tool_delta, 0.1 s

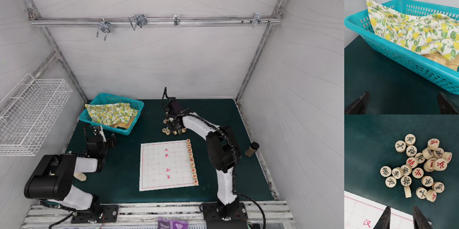R 8 773 556, -20 89 42, 90 -1 44, 30. L -391 793 496, -23 42 88, 97 -1 26, 93. Camera 872, 0 77 64, 100 0 0

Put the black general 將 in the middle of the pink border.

R517502518512499473499 L500500500
